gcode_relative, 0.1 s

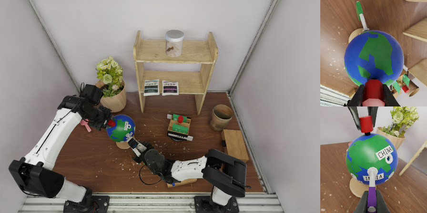R 242 88 163, 75 64 -19, 66 -70 26, 9. L 310 201 234, 29 -27 -92, 82 -43 38, 28. Camera -125 -42 883, 64 0 -77, 0 -100 0

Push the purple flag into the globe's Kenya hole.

T1 G91 G1 X-2.1 Y-3.7 Z0.2 A0.0 B0.2 C0.1 S0.0
T2 G91 G1 X-1.9 Y-2.0 Z-0.8 A-0.2 B0.5 C-0.4 S13.7
